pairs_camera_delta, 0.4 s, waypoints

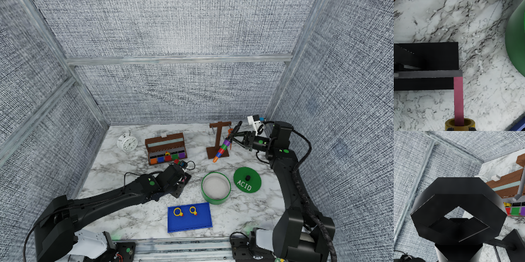R 151 24 675, -89 -23 39, 32 30 90, 20. L -82 251 760, 29 22 93, 84 41 -36, 12. Camera 846, -1 -66 -76

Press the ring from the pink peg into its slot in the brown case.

R: position x=+0 y=+0 z=+0 grip=-20 | L: position x=+16 y=-3 z=-50 rotation rx=-3.3 ry=+11.4 rz=-8.7 grip=-12
